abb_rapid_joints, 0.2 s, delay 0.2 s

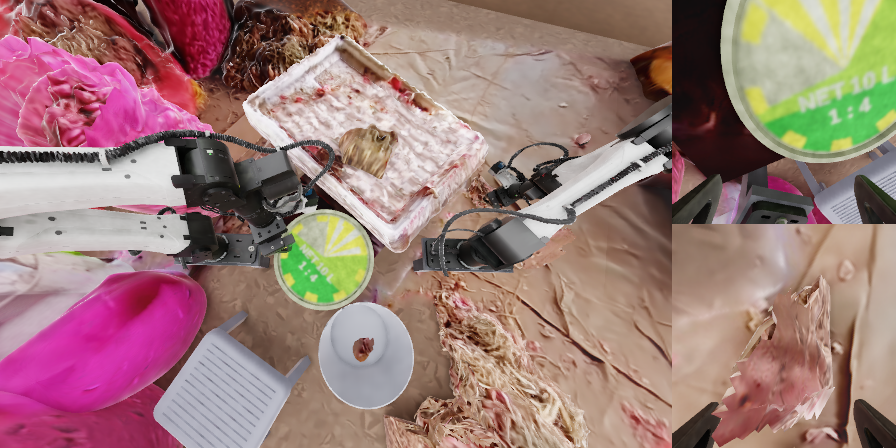R joints -52 152 66 10 -16 -84, 274 -586 125, 36 -2 -93, 51 -83 21, 93. L joints -67 64 35 -56 10 -5, 38 144 401, -13 -14 -98, -87 -45 18, 94. Camera -82 1 896, 27 2 -96, 3 -100 -2
T_ROB_R: MoveAbsJ [-52.1,151.9,65.7,10.3,-15.9,-83.8], vmax, fine, tool0;
T_ROB_R: g_MoveTo 93.1;
T_ROB_L: MoveAbsJ [-67.3,63.9,34.8,-56.2,9.8,-5.5], vmax, fine, tool0;
T_ROB_L: g_MoveTo 94.0;

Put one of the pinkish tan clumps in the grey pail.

T_ROB_R: MoveAbsJ [-49.9,163.2,74.0,16.6,-14.1,-80.5], vmax, fine, tool0;
T_ROB_R: g_MoveTo 93.9;
